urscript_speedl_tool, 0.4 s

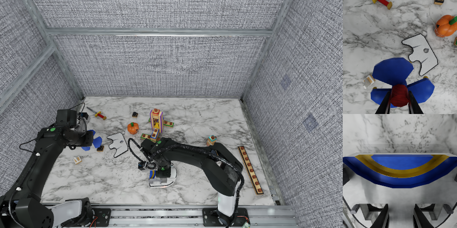R -31 822 310, 0 100 0, 1 0 100, 31. L -383 692 416, 0 89 47, 100 0 0, 24. Camera 869, 0 77 64, 100 -1 0

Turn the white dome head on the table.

speedl(in_tool([0.024, 0.006, 0.002, 0.00, 0.01, 0.72]), a=5) # right
rq_move(255) # right
speedl(in_tool([0.000, 0.000, 0.000, 0.00, 0.00, 0.00]), a=5) # left
rq_move(255) # left
